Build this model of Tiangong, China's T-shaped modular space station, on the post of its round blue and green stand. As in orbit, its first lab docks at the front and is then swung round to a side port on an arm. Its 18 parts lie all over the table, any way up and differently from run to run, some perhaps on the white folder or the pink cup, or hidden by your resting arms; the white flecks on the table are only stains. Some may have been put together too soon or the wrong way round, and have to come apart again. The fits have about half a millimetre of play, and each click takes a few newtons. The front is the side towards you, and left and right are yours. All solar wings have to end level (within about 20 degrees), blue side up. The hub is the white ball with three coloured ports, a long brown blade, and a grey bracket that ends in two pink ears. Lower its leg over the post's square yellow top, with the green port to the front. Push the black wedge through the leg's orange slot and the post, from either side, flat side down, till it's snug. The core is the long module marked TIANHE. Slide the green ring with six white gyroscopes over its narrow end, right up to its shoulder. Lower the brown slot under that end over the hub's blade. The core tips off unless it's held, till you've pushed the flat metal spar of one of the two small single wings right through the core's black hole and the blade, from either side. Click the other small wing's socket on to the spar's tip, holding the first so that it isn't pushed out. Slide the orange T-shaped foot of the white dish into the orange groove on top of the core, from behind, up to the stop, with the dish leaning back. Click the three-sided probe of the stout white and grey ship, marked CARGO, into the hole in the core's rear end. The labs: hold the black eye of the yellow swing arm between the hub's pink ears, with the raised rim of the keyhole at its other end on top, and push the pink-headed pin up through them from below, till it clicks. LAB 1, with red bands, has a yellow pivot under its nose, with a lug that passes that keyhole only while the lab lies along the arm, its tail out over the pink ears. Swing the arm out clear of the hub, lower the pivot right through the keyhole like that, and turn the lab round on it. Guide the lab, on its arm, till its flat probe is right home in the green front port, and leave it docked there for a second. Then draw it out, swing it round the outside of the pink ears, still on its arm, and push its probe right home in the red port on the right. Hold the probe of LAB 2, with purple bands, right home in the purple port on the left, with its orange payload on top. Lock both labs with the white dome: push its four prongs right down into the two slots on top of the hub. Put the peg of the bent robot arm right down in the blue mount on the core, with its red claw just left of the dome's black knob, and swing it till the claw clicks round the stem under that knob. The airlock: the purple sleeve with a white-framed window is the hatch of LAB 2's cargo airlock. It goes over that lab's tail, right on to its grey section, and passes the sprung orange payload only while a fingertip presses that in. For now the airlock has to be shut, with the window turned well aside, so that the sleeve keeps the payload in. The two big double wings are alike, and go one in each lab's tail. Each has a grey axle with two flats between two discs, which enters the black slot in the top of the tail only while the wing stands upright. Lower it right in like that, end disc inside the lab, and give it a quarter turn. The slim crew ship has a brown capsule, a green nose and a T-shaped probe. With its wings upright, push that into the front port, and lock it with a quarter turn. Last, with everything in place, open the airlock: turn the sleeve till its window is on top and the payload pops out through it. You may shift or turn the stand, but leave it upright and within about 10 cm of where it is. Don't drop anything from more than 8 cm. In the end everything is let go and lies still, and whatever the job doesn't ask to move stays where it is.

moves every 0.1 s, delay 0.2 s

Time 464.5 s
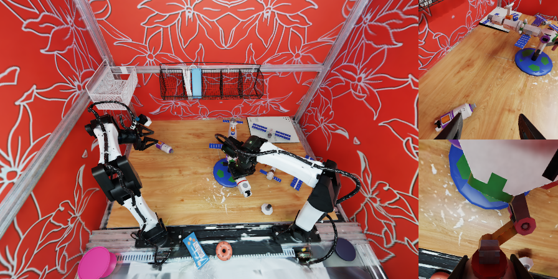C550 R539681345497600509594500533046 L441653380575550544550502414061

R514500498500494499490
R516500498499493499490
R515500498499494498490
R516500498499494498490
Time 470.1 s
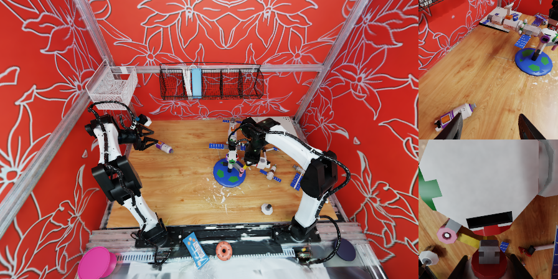C550 R553681366492600502525500597046 L441653380575550544550502414061

R496500502499497501490
R496500502
R496500502
R496500502
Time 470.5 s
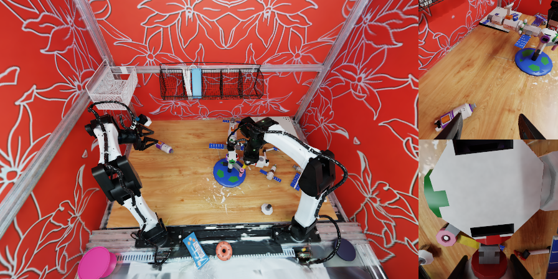C550 R552681367492600502519500598046 L441653380575550544550502414061

R496500502
R497500501
hold
hold
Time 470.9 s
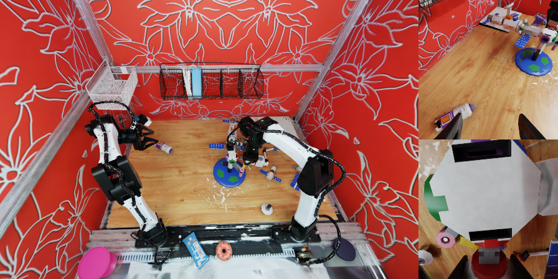C550 R551681367491600501518500598046 L441653380575550544550502414061

hold
R498500500
R497501501500498500490
R496501501
R497501501500497500490
R498501500
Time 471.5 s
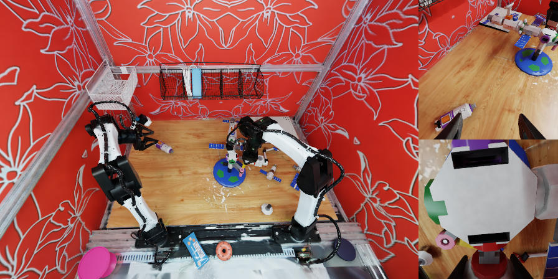C550 R550681368491600501518501598046 L441653380575550544550502414061

hold
hold
hold
R499501500499498500490
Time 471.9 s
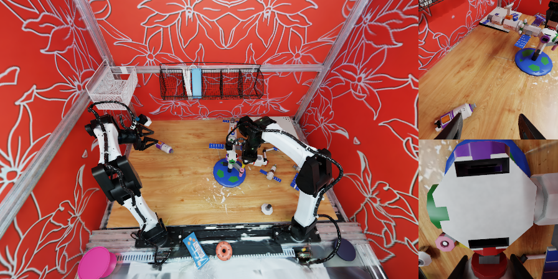C550 R549681368491600501516501599046 L441653380575550544550502414061

R497501501
R496501501500497500490
R495501501500497500490
R494501501500497500490
R493501502500496500490
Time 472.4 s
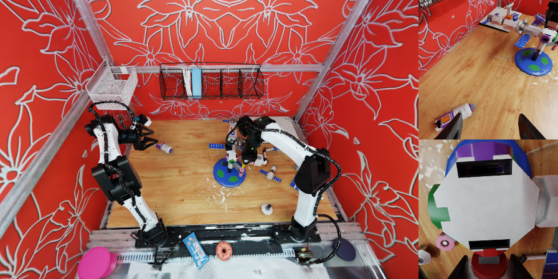C550 R549682368491600500514501599046 L441653380575550544550502414061

R492501502501496501490
R491501502502496501490
R490500502502497501490
R489500502502497501490
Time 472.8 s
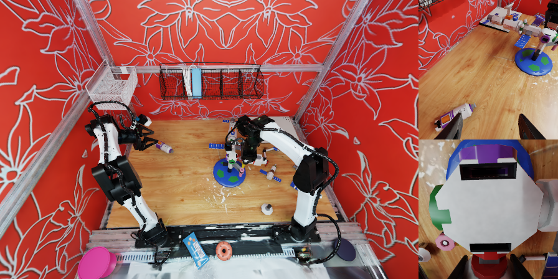C550 R549682368492600499512502599046 L441653380575550544550502414061

R488500503501497502490
R487500503501497503490
R486500502502498503490
R485500502502498503490
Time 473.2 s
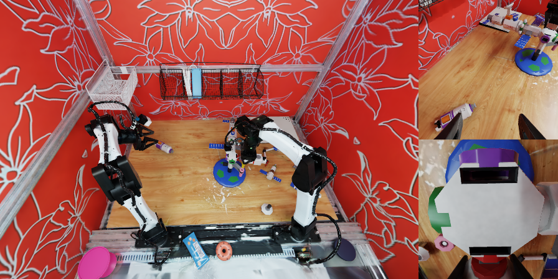C550 R549682368494600498511502599046 L441653380575550544550502414061

R491499501
R496499501
R497499500
R497499500
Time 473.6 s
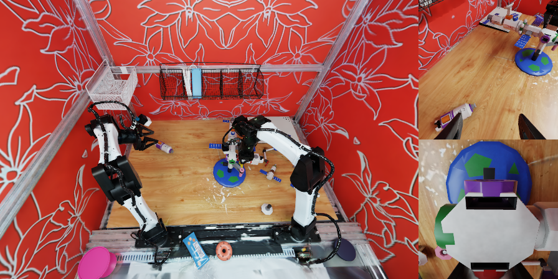C550 R546682369492600500508501600046 L441653380575550544550502414061

R497499500
R497499500
R497499500
R497499500
R499499500 L501504502497497500506
R502499501 L502508505495493500506
R501499501500500500514 L502513508492486500500
R501499501500500500512 L500514510491481501500
R501499501500501500511 L499513514491477503500
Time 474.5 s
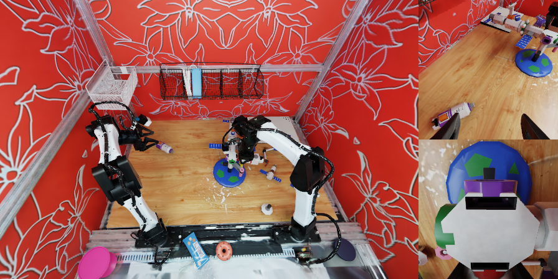C550 R546682369492600499508501600046 L441655380574550545554497416066

R509504501500502497500 L497513519491475503500
R516502501499503495500 L494515522490473503500
R517496501499502494500 L492516523490472503500
R516486500500502494500 L491516524490471503500
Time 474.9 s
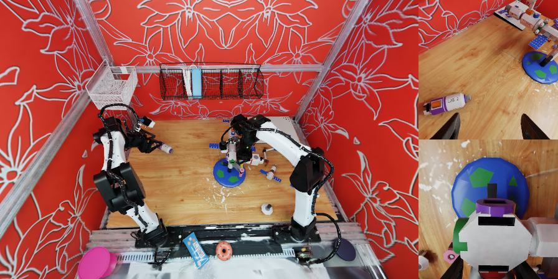C550 R542680368487599500506501600057 L442660381565556552569487428066

R516477502500502495500 L491515523491471503500
R516475498500503495500 L490513523491470503500
R517478493498503494500 L490513523492470503500
R519484484497506493500 L489512523492469504500
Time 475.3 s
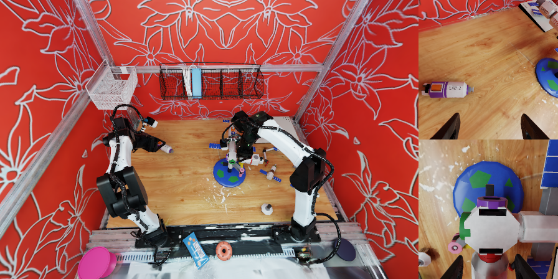C550 R541673369485599503506498600057 L443667385551565557583478449066

R520485478498508493500 L489512522492469504500
R522483470500512494500 L488511522492469504500
R523476463502514495500 L487512522492469504500
R525475457504515496500 L487513520493471504500
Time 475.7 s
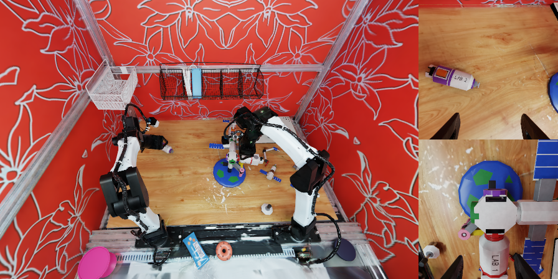C550 R543667366486599502510500599057 L443672389536573558593474475066

R526479458504517497500 L487515520494474503500
R528486459503518496500 L487513520495476503500
R529494461503520497500 L488511521496477504500
R529500463503520497500 L489507522497478504500
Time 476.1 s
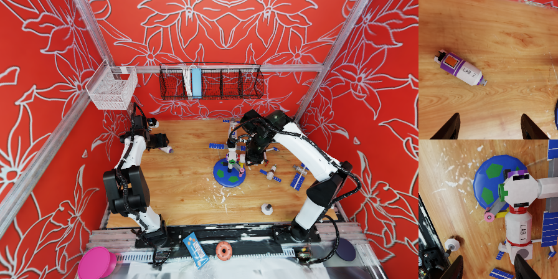C550 R548658352484599506521497598057 L442677391522580555597474500066

R530503463504521498500 L490504523497478505500
R522502479505517499500 L490499520500483504500
R522508482505517500482 L490501517499483504500
R523514482505518500482 L491504515497483504500
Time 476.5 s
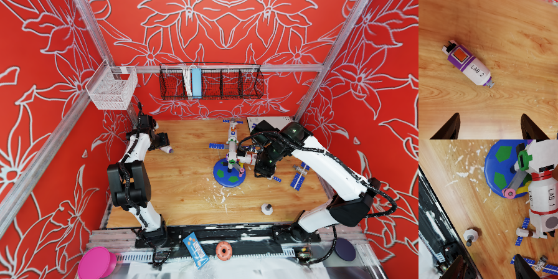C550 R555656337485598509535497594057 L441682394511585551595476519066

R527520476505519500490 L492506517496481504500
R520512485506515500500 L494504515497485504500
R519515489506516502500 L493505513497484504500
R519523490506517502500 L492505513496483504500
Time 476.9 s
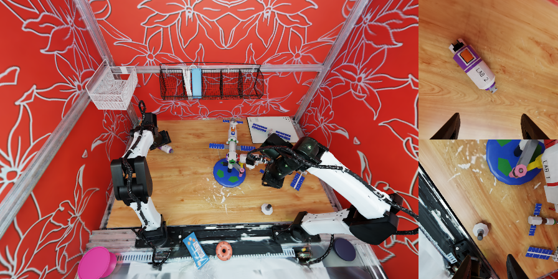C550 R562660328483598513547496588040 L441684396504588547592478533066

R523533484505519502500 L492506515496481504500
R518523491505515502500 L494506513497485504500
R515523496506516503500 L494507510496485504500
R514529498506516503500 L493507511496484504500
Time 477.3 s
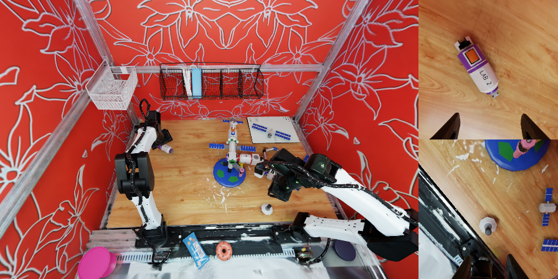C550 R568666320481597516557498582040 L441687398498591542587481546066

R517539494505517503500 L493508514495482504500
R513528499505514502500 L494507511496485504500
R511526502506515504500 L494509509495484504500
R509529504506515504500 L494510508494482504500
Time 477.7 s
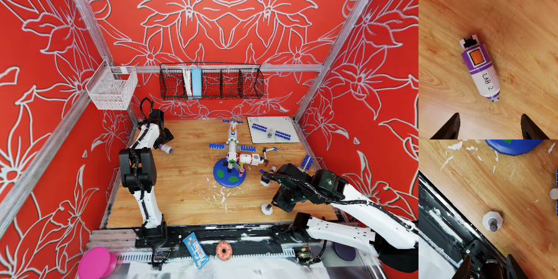C550 R573676314478596519566500575040 L440689401493593536580483557066

R510537502504514503500 L494510511494482505500
R507533506505512502500 L494513510493481505500
R502526512505511502500 L494514507492481505500
R499523514506509502500 L493513506492482505500
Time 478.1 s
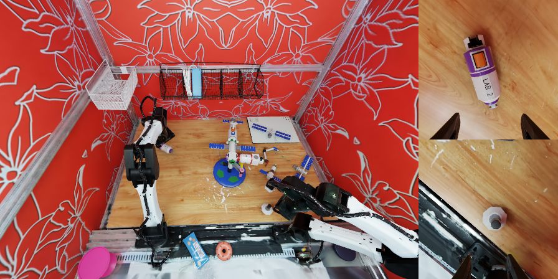C550 R576685311475594522573503569040 L440692403489595529571487569066

R499516514506507501500 L493510503494485505500
R500509513506506501500 L492511501495488505500
R501503513506505500500 L492511500496491506500
R502503512505505499500 L492511503497492506500
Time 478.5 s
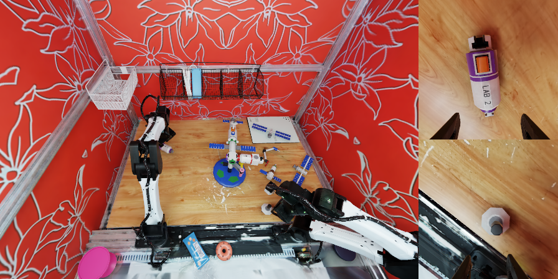C550 R576691311474594523576505565040 L440695405486597520561492579066

R503503511505505498500 L492512504498493506500
R503504510505505498500 L492512505498493506500
R503503509504504498500 L492511505498494506500
R503502507503503499500 L492509506498494506500
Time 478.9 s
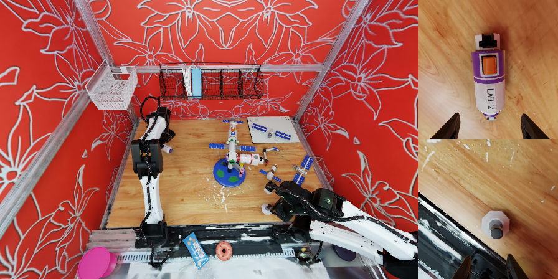C550 R576691312474593525577504564040 L439698405485598516555495583067

R501500504 L493507504499496505500
L493505503499497505500
L493503502499497506500
L493503502499498506500
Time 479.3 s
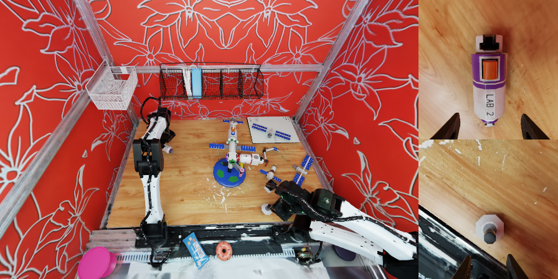C550 R576692314476593529579501562040 L439700406484598514553496585067

L493503502500498506500
L493504502500498505500
L495504502500498505500
L497503503500499503500
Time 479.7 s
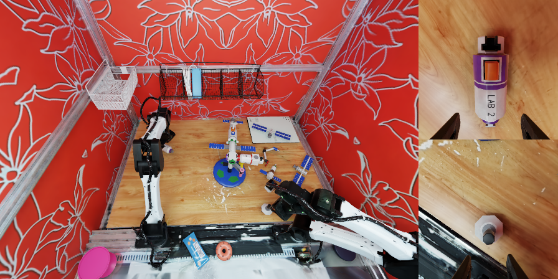C550 R576692314476592530579501561040 L438700406483598514552497585067

L499502503
L500499503
L501497502
L501497502
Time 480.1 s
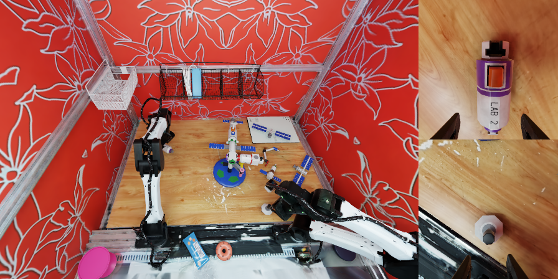C550 R576692314476592530579501561040 L437702406479597512551500586067

L501497502
L501497501
L501498501
hold
hold
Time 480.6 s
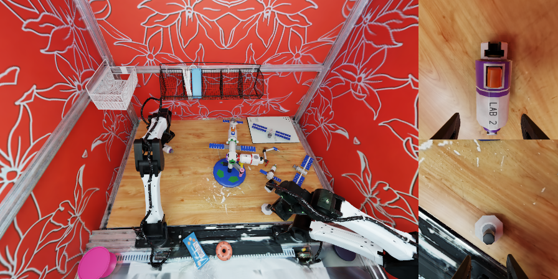C550 R576692314476592530579501561040 L437701406479597513551500586067

hold
L499508502
L498515504501501501500
L498518504
L497524501
L496526498497501501500
L496527497496501501500
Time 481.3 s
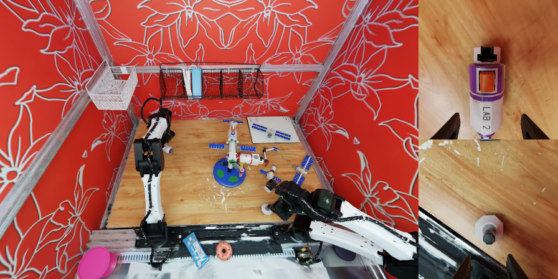C550 R576692314476592529579501561040 L437702409479596517551496586067

L496525496496501501500
L495524495496501501500
L494523495496501501500
L494523495495501501500
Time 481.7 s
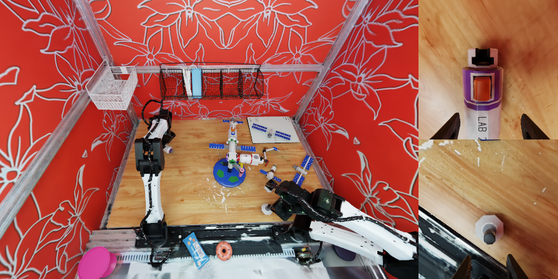C550 R576692314476592529579501562040 L437705410479596518551495586067

L494525494495501501500
L495523493495501501500
L495520493496501501500
L495517493496501501500
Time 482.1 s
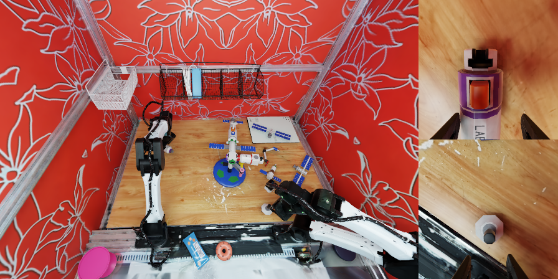C550 R576692314476592529579501562040 L437708411479596517551496586067

L496516493495501501500
L495515493495501501500
L495515493495501501500
L496512493496501501500
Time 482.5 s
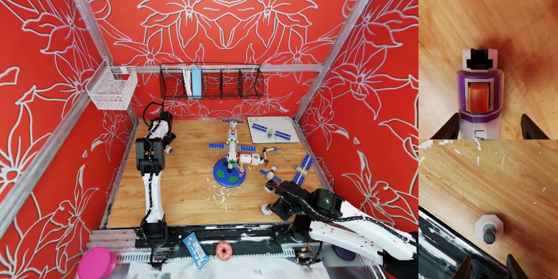C550 R576692314476593529579501562040 L437709411479596518551496586067

L496508494497501501500
L496504496
L496501499
L498500500
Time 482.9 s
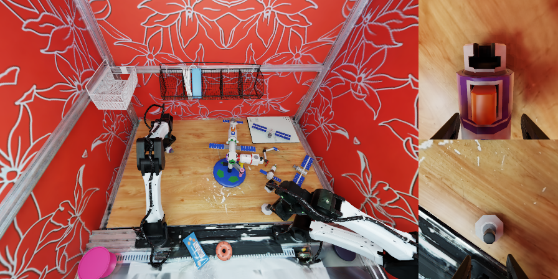C550 R576692314476593529579501562040 L437712409479597514552499585067

hold
hold
hold
L501500500500500500460
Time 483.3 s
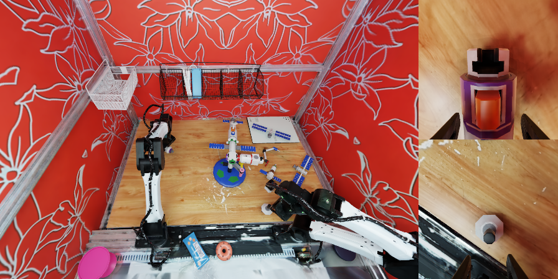C550 R576692314476593529579501562040 L436713409478597514552499585067

L501500500500500500460
L501500500500500500460
L501500500500500500460
L501500500500500500460
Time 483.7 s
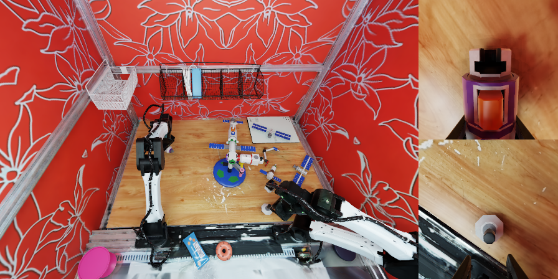C550 R576692314476593529579501562040 L436713409478597514552499585046

L501500500500500500460
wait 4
R499506502499499499500
R498512504
R497518506
R494519509500499499500
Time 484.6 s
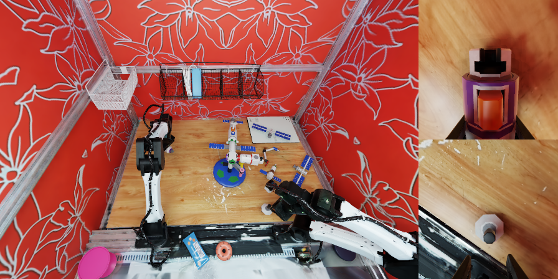C550 R576693314476593528579501562040 L436713409478597514552499585046

R493512509
R491509510
R491507510502498502500
R492508509502499502500
